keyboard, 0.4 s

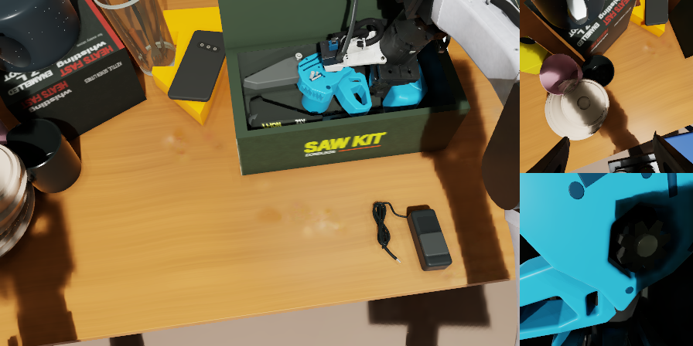R 165 641 505, -22 96 20, -9 -22 97, 39. L -367 416 264, 12 89 44, 97 -1 -23, 75. Camera 711, -3 89 45, 100 4 0

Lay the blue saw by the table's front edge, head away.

R> r37 s6 i1 x39 L> x1
